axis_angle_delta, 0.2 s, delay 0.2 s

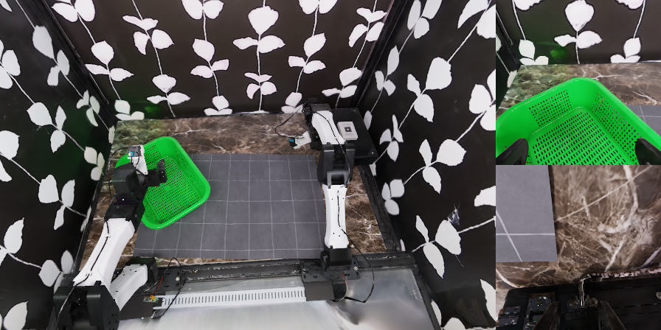R 507 -366 50, 8 -35 -93, 100 -1 8, 32. L 347 298 218, 93 -1 -36, -1 -100 -1, 93. Camera -167 -14 979, 54 -3 -84, -6 -100 0

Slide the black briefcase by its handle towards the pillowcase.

right position: 0.7 -0.7 -2.0; rotation: 0.07 -0.77 0.63 0.9; gripper: 3.2
left position: 0.0 0.0 0.0
